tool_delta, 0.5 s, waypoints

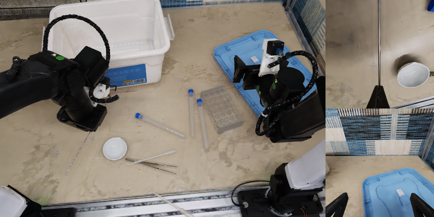R 256 588 514, -13 12 98, 99 3 13, 94. L -191 639 321, 1 100 2, 93 0 -37, 2. Camera 714, 0 86 51, 100 0 0

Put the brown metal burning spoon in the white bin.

R500500500 L493497470501497500498
